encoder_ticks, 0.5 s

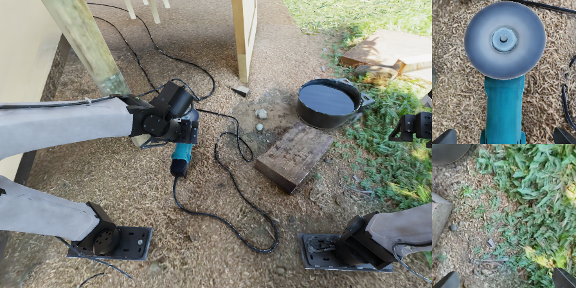R joints -44 82 70 -59 -10 -28, 251 -504 188, 36 -8 -93, -25 -97 -1, 88. L joints -38 82 52 -31 -19 -31, 306 151 134, 56 -1 -83, -2 -100 0, 92. Camera -78 4 586, 61 4 -79, 4 -100 -2
1546,2980,2846,1381,1933,1733,88,1620,2980,2645,1694,1832,1690,92

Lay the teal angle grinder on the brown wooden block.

1546,2980,2846,1380,1933,1733,89,1638,3077,2549,1894,1849,1717,92
